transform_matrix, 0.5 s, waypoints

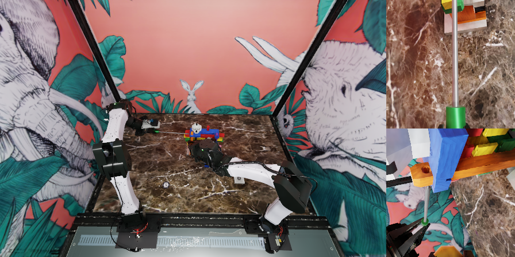R 332 68 195, 73 57 -37, -34 -17 -93, 21. L 416 270 196, 21 -62 -76, -95 6 -30, 15. Camera -129 56 874, 64 -1 -77, 1 -100 1
right matrix: 0.593 -0.335 0.732 0.332 -0.803 -0.169 0.572 0.068 -0.068 -0.927 -0.369 0.195; gripper: 0.021
left matrix: -0.230 -0.951 0.205 0.416 -0.784 0.056 -0.618 0.270 0.576 -0.303 -0.759 0.196; gripper: 0.015

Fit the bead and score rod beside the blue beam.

right matrix: 0.595 -0.331 0.733 0.332 -0.801 -0.164 0.576 0.068 -0.071 -0.929 -0.363 0.198; gripper: 0.008
left matrix: -0.247 -0.947 0.207 0.421 -0.783 0.069 -0.618 0.264 0.570 -0.314 -0.759 0.200; gripper: 0.000
